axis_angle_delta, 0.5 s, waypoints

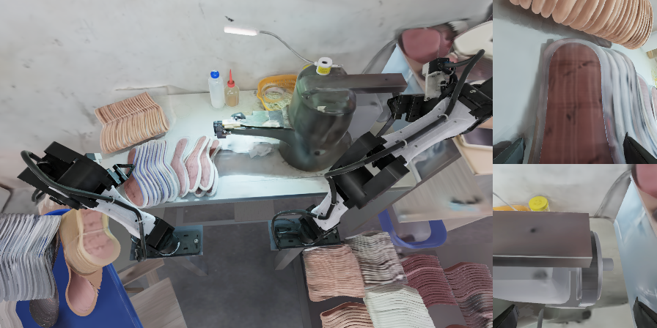R 273 -492 319, 83 0 -55, 0 -100 0, 92. L 258 389 39, 74 -40 -53, 10 -72 68, 77. Camera -187 -16 838, 49 -3 -87, -7 -100 0

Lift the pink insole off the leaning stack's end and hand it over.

right position: 0.0 0.0 0.0
left position: 0.6 -0.3 -0.3; rotation: -0.75 0.37 0.54 2.2; gripper: 4.9
